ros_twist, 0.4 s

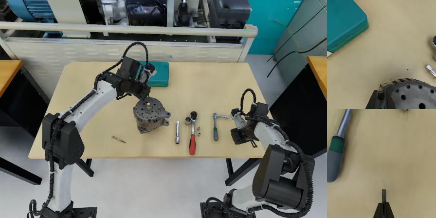R 298 -405 58, 31 -1 -95, 21 -97 8, 3. L 483 1 175, 46 -46 -76, -69 -72 2, 8. Camera -82 -37 844, 57 -4 -82, -4 -100 2

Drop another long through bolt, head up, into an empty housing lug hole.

right_twist: {linear: {x: 0.000, y: 0.000, z: 0.000}, angular: {x: 0.00, y: 0.00, z: 0.00}}
right_gripper: {position: 0.000}
left_twist: {linear: {x: -0.001, y: -0.004, z: 0.000}, angular: {x: 0.00, y: 0.00, z: 0.00}}
left_gripper: {position: 0.000}
